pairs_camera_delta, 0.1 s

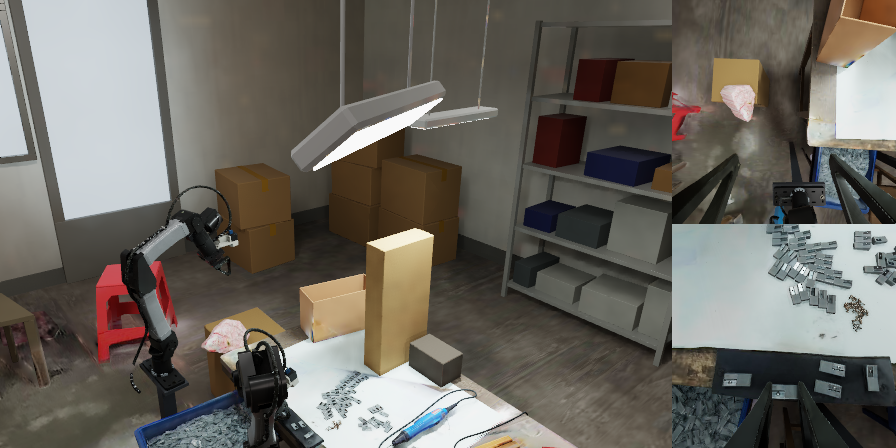R -154 562 1506, 47 60 64, 68 22 -70, 27. L -417 160 1845, 34 73 60, 65 27 -71, 93. Camera 1089, 0 -94 -35

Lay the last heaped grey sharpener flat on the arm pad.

R: position x=+6 y=-14 z=+3 rotation rx=+11.2 ry=+4.9 rz=-7.5 grip=-4 | L: position x=+0 y=+0 z=+0 grip=+1
